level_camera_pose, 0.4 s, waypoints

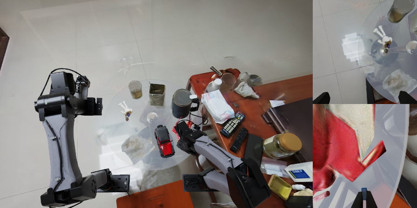R 182 884 220, 10 98 15, 87 -1 -50, 6. L -269 599 315, 1 90 44, 100 -1 1, 92. Camera 898, 2 87 48, 100 -2 0
R546721305510598515587499450006 L433650329501590544600499501092

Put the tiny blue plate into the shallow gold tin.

R545712305510598515587499450004
